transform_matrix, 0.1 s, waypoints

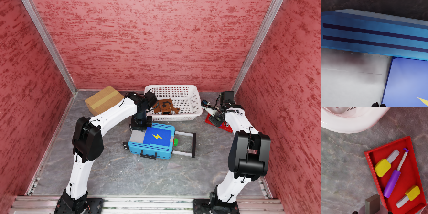R 420 -355 127, 48 -3 -88, 64 -67 37, 23. L 344 38 117, 4 -5 -100, -1 -100 5, 0. Camera -135 -45 882, 64 -1 -77, 1 -100 1
right matrix: 0.599 0.642 0.479 0.420 0.741 -0.671 -0.027 -0.355 0.305 0.371 -0.877 0.127; gripper: 0.023
left matrix: 0.999 -0.006 0.038 0.344 -0.004 -0.999 -0.049 0.038 0.038 0.049 -0.998 0.117; gripper: 0.000

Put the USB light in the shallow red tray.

right matrix: 0.730 0.578 0.365 0.445 0.609 -0.792 0.037 -0.385 0.311 0.195 -0.930 0.098; gripper: 0.018
left matrix: 1.000 -0.011 0.005 0.339 -0.011 -1.000 -0.005 0.050 0.005 0.005 -1.000 0.100
